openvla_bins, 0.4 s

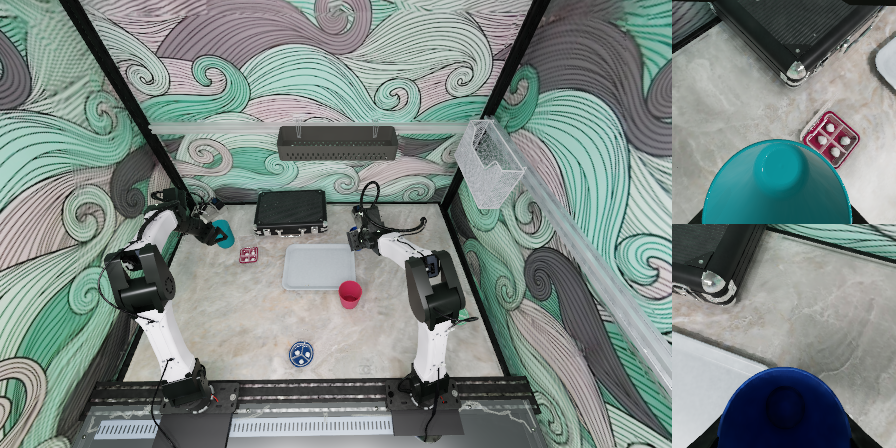R 81 49 1010, -23 2 97, 94 -27 22, 61. L -420 31 980, 36 21 91, 77 48 -42, 68. Camera 898, 1 -64 -77

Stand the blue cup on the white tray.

100 159 111 128 117 116 141 128 128 129 127 128 128 157
